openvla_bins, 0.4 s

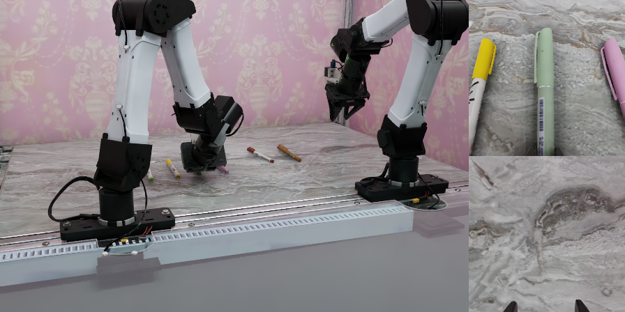R 281 -108 1376, -11 71 70, 96 -12 26, 36. L -93 29 1279, -25 39 89, 95 -7 30, 10. Camera 376, 0 -96 -26

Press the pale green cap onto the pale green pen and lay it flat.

128 128 128 127 127 129 98 126 128 128 128 126 129 78
